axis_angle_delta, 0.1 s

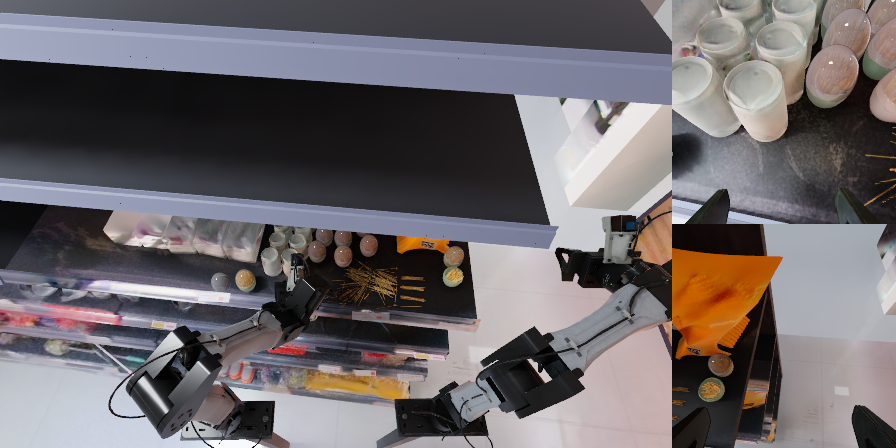R 273 -524 313, 83 1 -56, -1 -100 -3, 92. L 313 94 86, 76 6 -64, 5 -100 -3, 68. Camera -99 8 981, 56 -2 -83, -1 -100 1

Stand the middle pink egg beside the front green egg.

right position: 0.0 0.0 0.0
left position: 1.3 -2.9 0.9; rotation: -0.15 -0.48 0.86 4.6; gripper: 7.3
